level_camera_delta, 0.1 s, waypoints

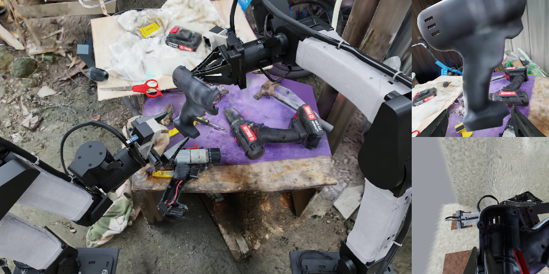R -17 412 429, -94 14 -30, 15 99 -2, 7. L -73 540 391, 76 -9 64, 64 28 -72, 70. Camera 730, 0 83 56, 100 0 0

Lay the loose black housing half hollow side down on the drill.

R500500501499500499493 L523482520508502499501
